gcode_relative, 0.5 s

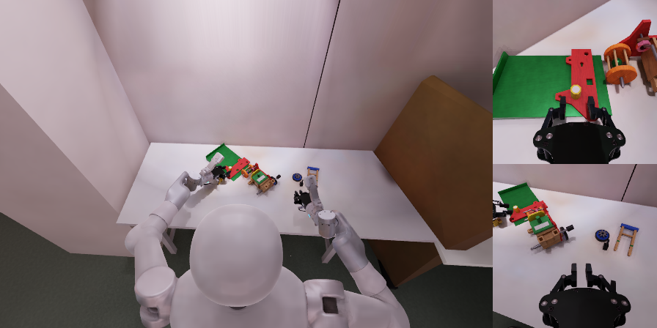R 473 -235 174, 83 23 -51, 26 -97 -1, 14. L 694 129 47, 68 -53 -50, -66 -75 -10, 35. Camera -122 -31 1109, 63 4 -78, 4 -100 -1

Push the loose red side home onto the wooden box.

T1 G91 G1 X0.0 Y0.0 Z0.0 A0.0 B0.0 C0.0 S13.5
T2 G91 G1 X12.0 Y-9.7 Z-8.5 A0.0 B0.0 C0.0 S36.5
